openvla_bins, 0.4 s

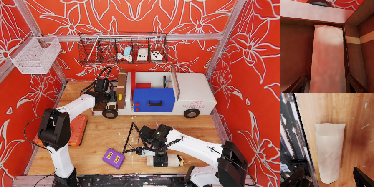R 102 326 754, 7 66 75, 4 -75 66, 86. L -192 25 974, 17 2 98, 98 -10 -17, 69. Camera 874, -1 -65 -76

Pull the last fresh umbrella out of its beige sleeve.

121 125 132 134 121 134 241 128 128 128 128 128 128 189
